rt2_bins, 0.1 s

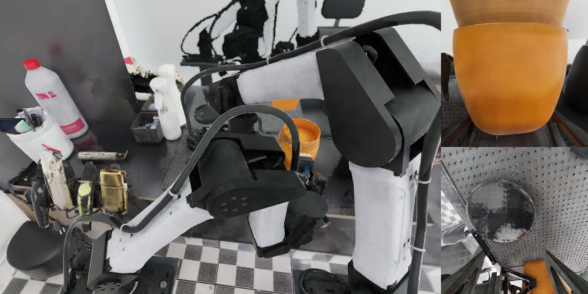R 286 2 55, 3 -2 -100, 97 -24 3, 91. L 295 -133 52, 100 -6 -3, -6 -100 -2, 90. Camera -105 -2 539, 69 10 -72, 10 -99 -4

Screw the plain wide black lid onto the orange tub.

0 128 128 126 128 128 128 0 128 128 128 128 128 128 20
